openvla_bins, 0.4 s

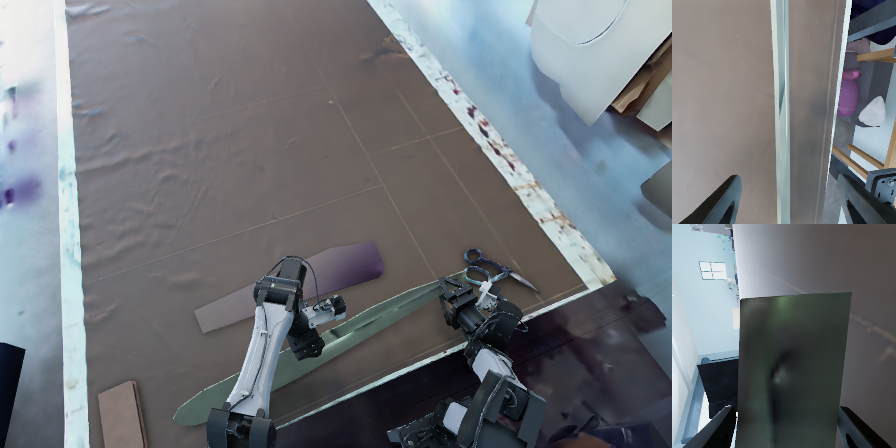R 289 176 1005, -42 -56 71, 17 72 67, 72. L -60 275 893, 29 59 75, 41 63 -66, 71. Camera 1063, 0 -50 -86

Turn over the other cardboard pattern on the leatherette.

128 128 128 128 128 128 182 128 129 130 126 128 128 195
